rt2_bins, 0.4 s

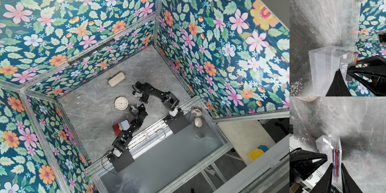R 270 -151 63, -20 25 -95, 60 -73 -32, 22. L 244 -115 43, 66 -54 -52, 38 -35 86, 0. Camera 51 -19 1388, 18 -12 -98, -54 -84 0

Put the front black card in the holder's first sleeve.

0 129 128 128 129 128 128 243 128 128 128 128 128 128 255
